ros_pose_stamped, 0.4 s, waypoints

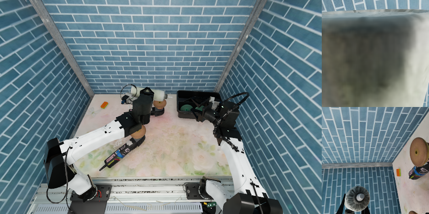R 360 -240 323, 77 62 -15, -7 -15 -99, 83. L 411 9 355, 99 -1 -12, 11 -17 98, 58. Camera -55 -56 798, 64 -2 -77, -1 -100 1
right_pose: {position: {x: 0.3599, y: -0.2403, z: 0.3226}, orientation: {x: -0.695, y: 0.302, z: -0.305, w: 0.577}}
right_gripper: {position: 0.0834}
left_pose: {position: {x: 0.4109, y: 0.0090, z: 0.3551}, orientation: {x: 0.575, y: 0.477, z: 0.506, w: 0.431}}
left_gripper: {position: 0.0577}

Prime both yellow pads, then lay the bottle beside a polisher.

right_pose: {position: {x: 0.3741, y: -0.2669, z: 0.2654}, orientation: {x: -0.740, y: 0.217, z: -0.179, w: 0.611}}
right_gripper: {position: 0.0842}
left_pose: {position: {x: 0.3903, y: 0.0254, z: 0.3783}, orientation: {x: 0.603, y: 0.375, z: 0.566, w: 0.419}}
left_gripper: {position: 0.0171}
